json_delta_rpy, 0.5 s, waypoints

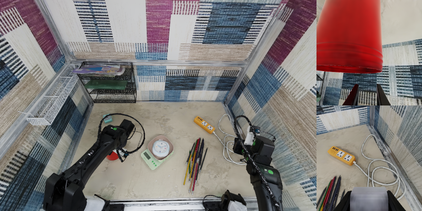R 257 -395 236, 79 -29 -54, -34 -94 0, 49. L 278 317 187, 30 63 -71, -91 41 -2, 24. Camera -70 57 872, 67 -4 -74, -3 -100 2

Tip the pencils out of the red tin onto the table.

{"right": {"position": {"x": 0.0, "y": 0.0, "z": 0.2}, "rotation": {"roll": 0.0, "pitch": 0.1, "yaw": 0.0}, "grip": 0.08}, "left": {"position": {"x": 14.6, "y": 15.3, "z": 43.8}, "rotation": {"roll": -18.1, "pitch": -10.2, "yaw": 23.2}}}
